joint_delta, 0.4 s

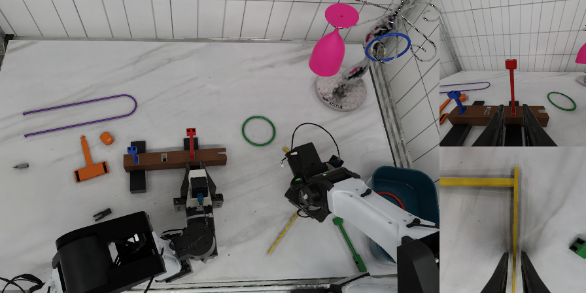R joints 18 85 39 -37 13 57, 239 -267 16, 19 -18 -97, -65 -76 2, 20. L joints -69 122 41 88 -74 7, 286 11 131, 99 10 4, 10 -100 -1, 26. Camera 0 11 849, 42 -7 -90, -3 -100 6

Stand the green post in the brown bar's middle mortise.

R515440567369497513501 L500500500500500500501
